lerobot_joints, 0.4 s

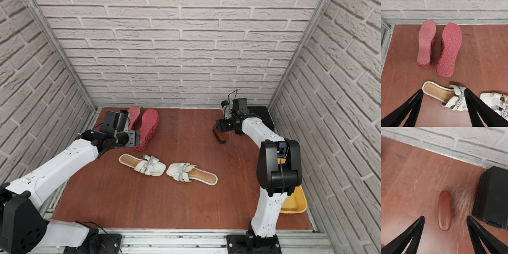R joints 4 114 88 -25 -10 -14, 519 -239 122, 58 22 -78, 36 -93 0, 78. L joints -18 85 67 -33 -11 -14, 388 211 184, 63 0 -77, -1 -100 0, 74. Camera -52 -57 802, 63 -1 -78, 0 -100 1
{"right_j1.pos": 4.1, "right_j2.pos": 114.3, "right_j3.pos": 87.8, "right_j4.pos": -25.4, "right_j5.pos": -10.2, "right_j6.pos": -13.5, "right_grip.pos": 84, "left_j1.pos": -18.1, "left_j2.pos": 84.8, "left_j3.pos": 66.6, "left_j4.pos": -33.1, "left_j5.pos": -11.3, "left_j6.pos": -13.7, "left_grip.pos": 79}

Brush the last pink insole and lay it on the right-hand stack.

{"right_j1.pos": 4.1, "right_j2.pos": 114.3, "right_j3.pos": 87.8, "right_j4.pos": -25.4, "right_j5.pos": -10.2, "right_j6.pos": -13.5, "right_grip.pos": 85, "left_j1.pos": -18.1, "left_j2.pos": 85.7, "left_j3.pos": 66.8, "left_j4.pos": -33.3, "left_j5.pos": -11.3, "left_j6.pos": -13.5, "left_grip.pos": 80}
